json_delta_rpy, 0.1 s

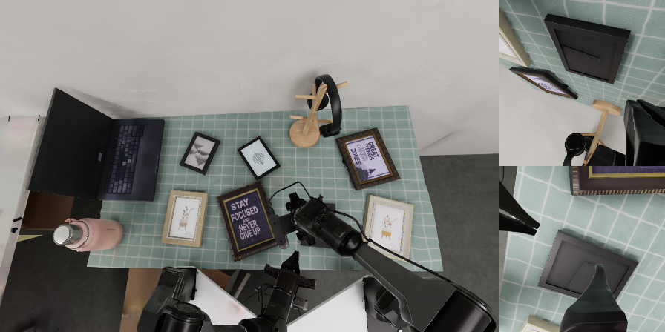R 196 -66 149, 1 3 -100, 94 34 2, 57. L 90 -64 107, 71 -34 -62, 20 94 -29, 0. Camera 153 8 893, 27 10 -96, 4 -100 -9

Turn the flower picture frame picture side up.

{"right": {"position": {"x": 2.4, "y": -6.9, "z": -5.7}, "rotation": {"roll": -0.5, "pitch": 2.6, "yaw": -2.5}, "grip": 0.58}, "left": {"position": {"x": -1.5, "y": -2.7, "z": -3.3}, "rotation": {"roll": 2.3, "pitch": -0.2, "yaw": -3.3}}}
